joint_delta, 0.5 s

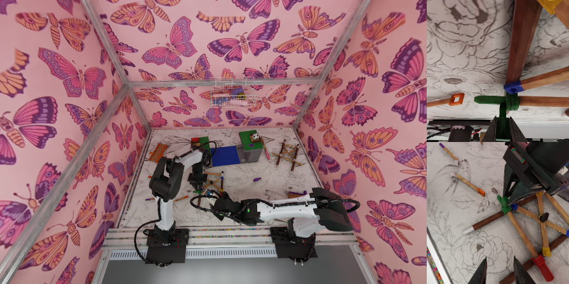R joints 81 88 51 -10 24 14, 130 81 118, 49 56 -66, 81 -58 10, 28. L joints -27 113 78 -78 9 -19, 224 163 51, -42 3 -91, -10 -100 1, 13. Camera -121 73 886, 64 0 -77, -2 -100 -1

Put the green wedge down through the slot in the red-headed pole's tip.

R500500500500500500501 L500500489522498499487
